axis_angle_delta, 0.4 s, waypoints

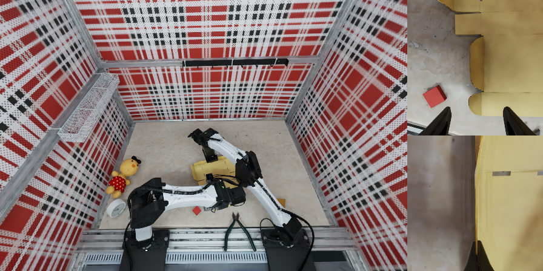R 401 1 34, 11 -15 -98, -96 -25 -7, 1. L 148 8 81, 35 11 -93, 23 -97 -3, 62. Camera -123 35 884, 64 1 -77, 0 -100 -2

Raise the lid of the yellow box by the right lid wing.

right position: -0.3 -0.2 -0.6; rotation: -0.35 0.91 0.22 1.4; gripper: 0.0
left position: -1.8 -0.4 -3.6; rotation: 0.14 0.66 0.74 2.4; gripper: 6.2
